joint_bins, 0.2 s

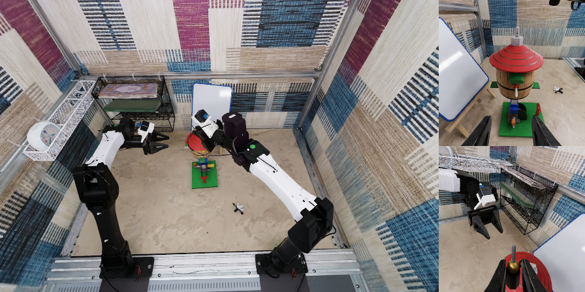R joints 34 91 93 -16 -18 -17, 385 13 381, 58 78 -25, 82 -55 18, 14. L joints 4 124 115 -72 81 83, 446 167 249, 8 -99 -15, -100 -8 -1, 45. Camera -107 -65 902, 62 -1 -78, -2 -100 -1

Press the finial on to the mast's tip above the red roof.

126 133 116 155 134 141 0 128 128 128 128 128 128 127
